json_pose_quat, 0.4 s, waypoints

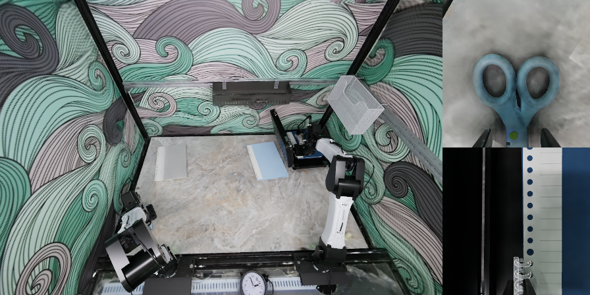R 543 -361 62, 43 9 -90, 7 -100 -7, 7. L 205 453 18, 30 20 -93, 54 -84 -1, 40. Camera -103 95 889, 64 -1 -76, -2 -100 -1
{"right": {"position": [0.543, -0.361, 0.062], "rotation": [0.040, -0.974, -0.029, -0.223], "gripper": 0.007}, "left": {"position": [0.205, 0.453, 0.018], "rotation": [0.055, -0.943, -0.277, -0.175], "gripper": 0.040}}

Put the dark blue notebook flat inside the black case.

{"right": {"position": [0.536, -0.360, 0.030], "rotation": [0.034, -0.979, -0.022, -0.199], "gripper": 0.000}}
